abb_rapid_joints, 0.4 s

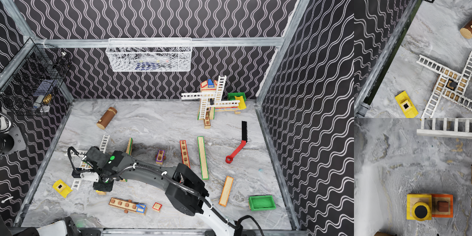R joints 67 129 114 -47 -11 -21, 187 215 115, 0 51 -86, 100 1 0, 33. L joints 31 70 104 -85 1 1, 231 407 372, 57 25 -78, 41 -91 1, 33. Camera -101 -108 914, 62 1 -79, 1 -100 -1
T_ROB_R: MoveAbsJ [67.2,128.9,114.3,-46.7,-10.9,-21.0], vmax, fine, tool0;
T_ROB_R: g_MoveTo 32.5;
T_ROB_L: MoveAbsJ [31.1,70.3,104.2,-85.3,1.2,0.8], vmax, fine, tool0;
T_ROB_L: g_MoveTo 33.4;

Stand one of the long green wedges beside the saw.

T_ROB_R: MoveAbsJ [66.0,127.1,114.9,-49.7,-10.7,-20.6], vmax, fine, tool0;
T_ROB_R: g_MoveTo 33.6;
T_ROB_L: MoveAbsJ [28.4,73.6,104.5,-84.7,1.2,-0.3], vmax, fine, tool0;
T_ROB_L: g_MoveTo 33.0;
